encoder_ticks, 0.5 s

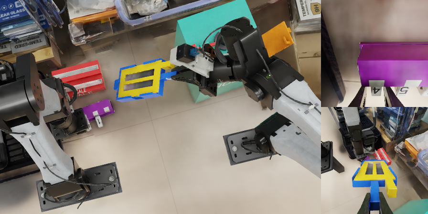R joints 22 53 32 -23 -42 -28, 193 -50 343, 24 82 -52, 94 -33 -8, 14. L joints 3 124 27 1 1 -3, 169 259 31, -11 -1 -99, 12 -99 0, 28. Camera -8 36 1157, 16 -4 -99, -23 -97 0
2299,2651,2408,1788,1571,1733,14,2086,3464,2357,2055,2054,2012,28

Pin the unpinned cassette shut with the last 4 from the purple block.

2299,2651,2408,1788,1571,1733,0,2081,3473,2359,2053,2054,2006,27
